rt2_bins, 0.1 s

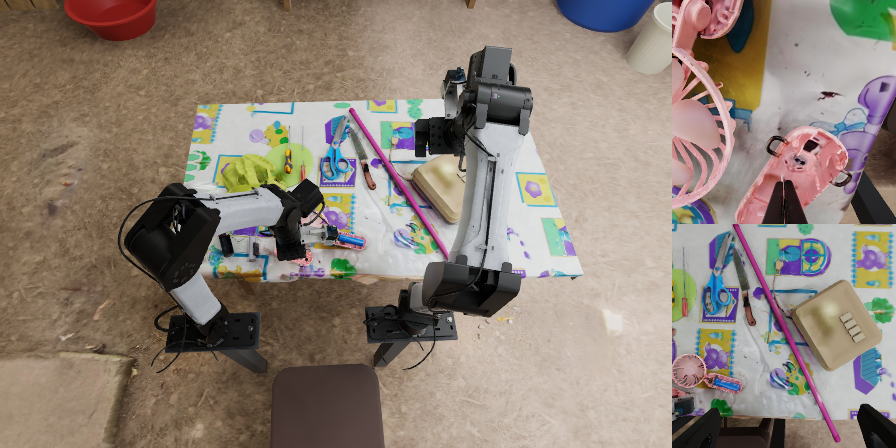R 277 -275 321, 48 0 -88, -1 -100 -1, 94. L 191 46 17, 1 -4 -100, -99 -10 0, 3. Camera -190 -35 885, 47 -3 -88, -5 -100 1

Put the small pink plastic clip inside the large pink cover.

0 128 128 128 128 128 128 0 128 128 128 128 128 128 207
